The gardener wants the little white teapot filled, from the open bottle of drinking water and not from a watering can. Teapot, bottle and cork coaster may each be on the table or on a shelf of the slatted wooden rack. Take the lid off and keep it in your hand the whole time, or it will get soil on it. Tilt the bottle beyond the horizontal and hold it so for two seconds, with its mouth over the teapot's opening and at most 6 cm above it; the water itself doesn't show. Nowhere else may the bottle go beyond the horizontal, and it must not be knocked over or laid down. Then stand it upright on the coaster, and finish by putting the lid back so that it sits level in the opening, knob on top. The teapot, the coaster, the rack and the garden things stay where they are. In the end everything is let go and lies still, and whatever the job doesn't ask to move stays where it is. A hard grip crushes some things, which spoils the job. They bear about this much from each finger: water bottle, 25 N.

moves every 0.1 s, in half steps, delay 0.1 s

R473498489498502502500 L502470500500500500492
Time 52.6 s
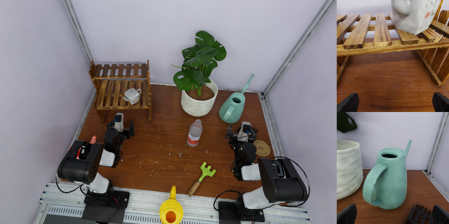C555 R598699367519504598598494481091 L448711380509523597600500491091

R448496479494502503500 L504442500498502500492
R429496467492504505500 L506414503500502500485
R436496458490510505500 L509412507498502500489
R452510458488516505500 L509444505488502501494
R461520451486518503500 L510460503480502502486
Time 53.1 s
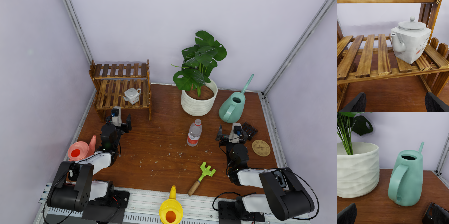C555 R583696363513505599599495487091 L449695381509517598600500490073

R465522447486518503500 L513452507478504502486
R469516447488518503500 L515440509482504502493
R471510445494516503500 L515430513482504502482
R470512443496514500500 L520434516478506502482
R468512443496512500500 L520434518476506502491
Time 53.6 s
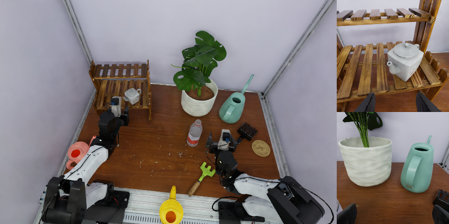C555 R569698353514510599599496487091 L451682384511525596599500489046

R463514449498506502500 L521444526474506502481
R458518458502500504500 L521464534470508503481
R459520466502498504500 L521482532468508503491
R454524482502492504500 L519496532470506503500
R456516498505490510500 L517500529476506502500
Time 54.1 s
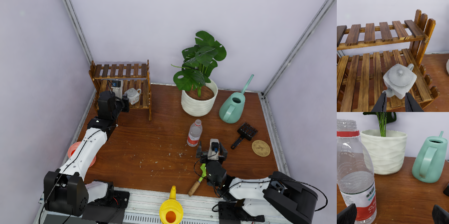C555 R557703344507512599600494493091 L454669392513536592599500486023

R456512506505488512500 L515504527480504504500
R457504508507486513500 L514502521484504502500
R463490508507488515500 L511496513490504501500
R463488510507488513500 L509494513494504501500
R465488511507488511500 L509496515496504500500
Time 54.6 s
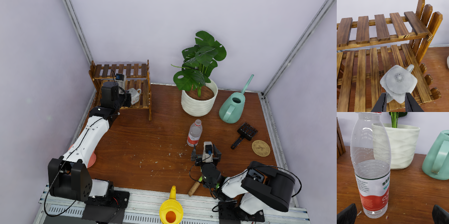C555 R551709344501513599600494500091 L455671396513547587599500485023

R465494513505488510500 L510498519496504500500
R469496511505488508500 L510496519
R471492511505490508500 L510492517498502500500
R473494513505490508500 L508490517
R473494513505492506500 L508490519498502500500
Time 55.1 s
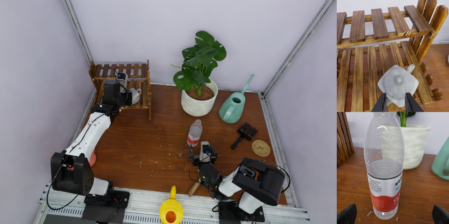C555 R546710345495513599600497506091 L456673399514551585599500484023

R479494512505492506500 L507490515
R485490509504496504500 L507488511
R491488509 L507486505
R493488509 L507486505
R495490507 L507484505
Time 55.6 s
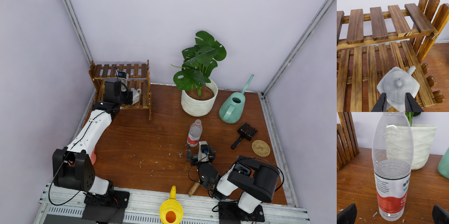C555 R544711346491512599600498509091 L456674401514552584599500484023

R495490507 L507486505
R497494506 L504494504
R498496504
hold
hold
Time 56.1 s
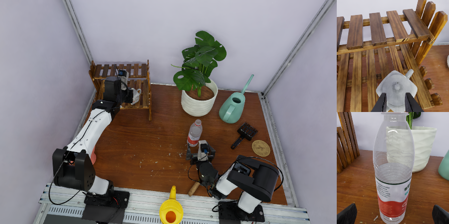C555 R543710347491511599600499509091 L457672401514551585599499484023

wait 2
R495496529 L505508512
R491490555 L508516523
R489494571 L511524533
R485506570496496496500 L512522539
R483520556493492493495 L507512529506500499500
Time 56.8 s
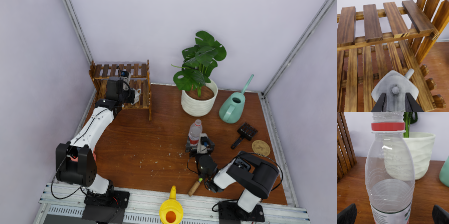C555 R543706356494508600600502506091 L459677404515554583598499483023

R484522546493492493495 L504502520508500499500
R488520523493492493494 L501496512506498499500
R491516509493494495494 L499506508
R494514501493496495494 L499508506
R496512498495498494494 L499506506
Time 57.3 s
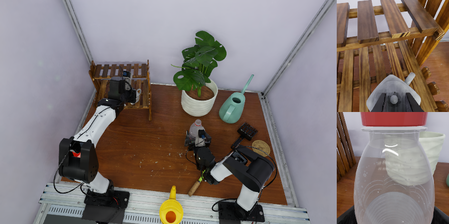C555 R542707363492509599600501508081 L460679406515554583598499482023

R498510500496498496494 L498504504502498500495
R498508498496498496494 L498506504502498500495
R498508498496500498494 L498506504502498500494
R500504500498500498494 L498504504502498500494
R500500500500500500494 L498506502500500500494
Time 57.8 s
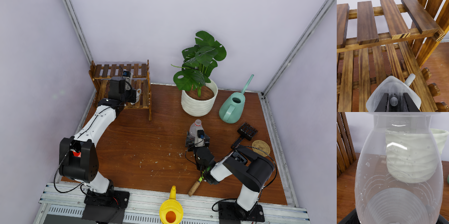C555 R541709363491512599600499509070 L460679407515553583598499482016

R500498500500500502494 L498506500500500500495
R500496500502500502494 L498508498498500500495
R500496500502500502494 L498508498498500500495
R500496500502500502494 L498508498498500500495
R500496500502500502494 L498508496498500500495
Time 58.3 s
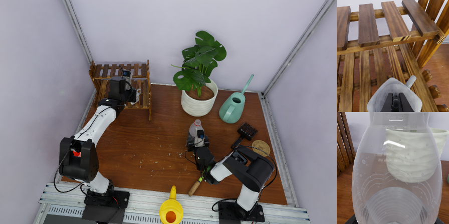C555 R541709363491512599600499509061 L460679408515552584599500483008

R500496500502500502495 L498508496498500500495
L500508496496500500507
R500492500500500502507 L500504496
R500486500 L499500494498500500500
R500476500 L497494494
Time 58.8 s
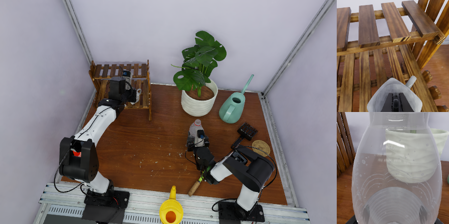C555 R541709363491512599600499509060 L460679408515552584599500483008

R500466500 L499488494502500500500
R500462500 L499480494
R500466500 L499472494504500500500
R500482500 L497472494
R500494500 L497472494
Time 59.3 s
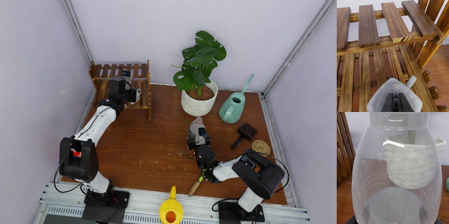C555 R541702363491510599600500509060 L460679408515552584599500483008

L497472494
L499472494
L499472494
R498494500 L499472494
R498492500 L498472496
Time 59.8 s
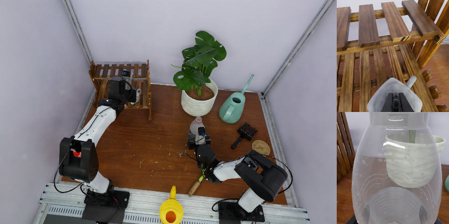C555 R541703363491512599600499509060 L460679407515552584599500483008

R500496500 L498474498
L500474500508500499500
L500476502508500499500
L500482504506500499500
L501488506
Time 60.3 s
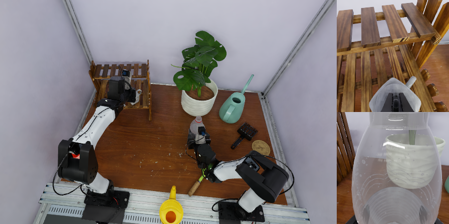C555 R541702363491512599600499509060 L459677406515552584599500483008

L501494506
L500500504
hold
hold
hold
hold
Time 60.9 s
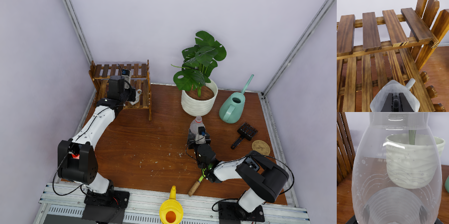C555 R541702363491512599600499509060 L459675407515551585598500483008

hold
L500504502
L500506502
L500506500
L500506500
R476482504502490500500 L498496498500500500500
R451464509502480500500 L493486495502500500500
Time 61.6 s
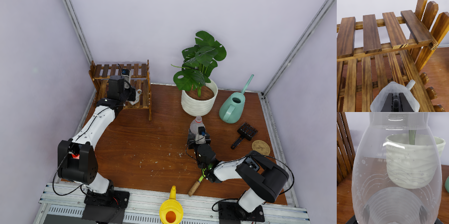C555 R541702363491512599600499510060 L459675407515550585598500483008

R449460511502480500500 L493484495
R433456514502476502500 L487476489504500500500
R425468513498472500500 L478466482
R411472514496468498500 L470458477506500497500
R427482509496472498500 L476464476
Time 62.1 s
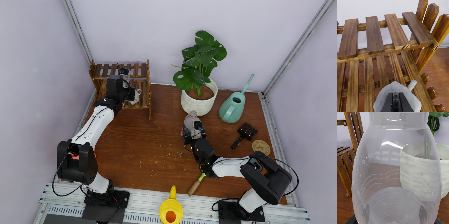C555 R532693367479508597598503521060 L458673407515549586599500483008

R422488505494472499500 L473470472
R416494506492470501500 L471480471
R402490509492466503500 L463482465
R418498508492472503500 L471486469
R418504504490472503500 L473484468
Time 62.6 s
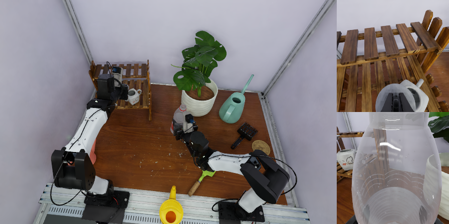C555 R518686369462506592592508537060 L451667404514546588599500484008

R414504504486472505500 L471486467494504501500
R400496507487468507500 L462486463494504501500
R420500504488474505500 L473486468
R420504502486474505500 L475480466
R416506502485472507500 L473480466496504498500
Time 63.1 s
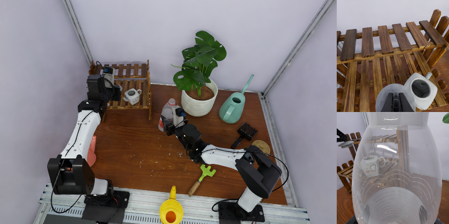C555 R504681372448506585585515551060 L444665400514547587599500484008

R402500505483468510500 L462478463
R396498504481466512500 L458476462
R396498502479464512500 L462476457496506500500
R401504499479466510500 L466478459494506499500
R401506499477466510500 L468480461494506499500
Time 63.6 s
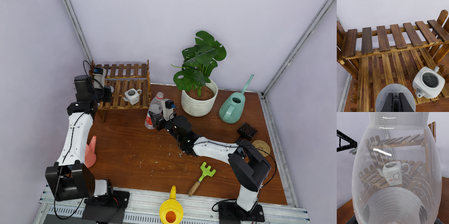C555 R487676374433505574573527563060 L434661395513548587599500486008

R400508499475466510500 L470484461494508499500
R405510499477468508500 L474488460494508499500
R405510499475466508500 L476488460494508499500
R403510499471464509500 L478486462494508499500
R413512498473468509500 L483486465496506498500
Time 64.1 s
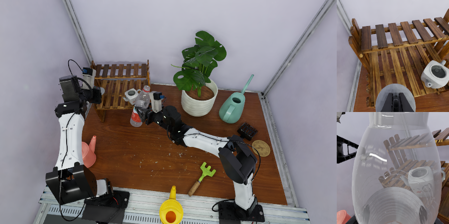C555 R471671377420504560556541572060 L426659390513550586599500485008

R413514498471468507500 L483486465496506498500
R409518497467466507500 L485488465496506496500
R419520498470470505500 L487488469496506496500
R425524495468470503500 L491488471496506496500
R433530492468472501500 L496492474496506496500
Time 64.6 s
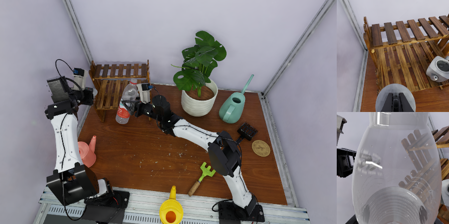C555 R456667380411503545538556574060 L419657386512551585599501485008

R435526494470474501500 L496496476496506496500
R451532493476480498500 L498498480496506496500
R459540494466484499500 L496498478496506496500
R463546495458486502500 L494496478496504496500
R470542497464490501500 L496498482496504496500
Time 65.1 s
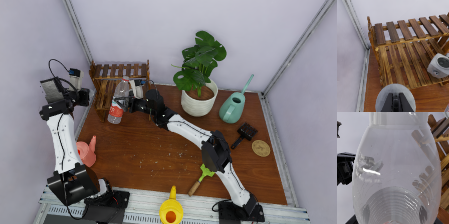C555 R448665380406503533527568568060 L416655384513551585599501484008

R480548496458494504500 L498500484495504494500
R486550497452496507500 L500502484493504495500
R488548499447498509500 L496502484493504495500
R490552501443498511500 L496502484493504495500
R490554503443500511500 L497506486493504495500
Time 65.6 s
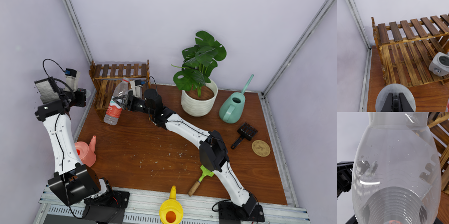C555 R446667380405505530520585550060 L414654382512551585599502484008

R490556503441500512500 L499510488493504495500
R488552503445500511500 L501510490493504493500
R488550503447500511500 L503508490493504493500
R488546501462500506500 L503508492495504492500
R490542501476498502500 L505508491495504494500
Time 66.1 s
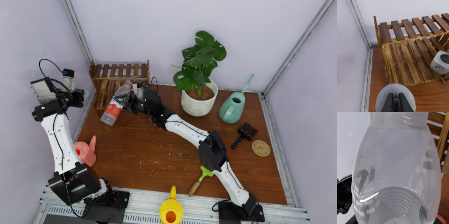C555 R446669380405505530512597520060 L412654381513552585599502484008

R490540501488498499500 L507508493495504494500
R490540501492498499500 L507508493495504494500
R490540501 L507508493495502492500
R490540503 L506508495495502494500
R492538503 L504506498496502496500
